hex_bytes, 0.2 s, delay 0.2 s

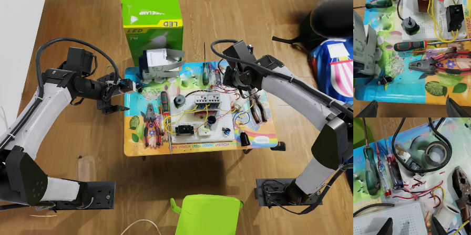R 218 740 415, 3 90 43, 97 7 -22, 42. L -167 699 327, 62 76 17, 8 15 -99, 79. Camera 854, 1 94 34, 100 -1 0

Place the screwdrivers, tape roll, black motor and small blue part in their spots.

85C7048B07FB8167949C971E7FA71C8568417810BF
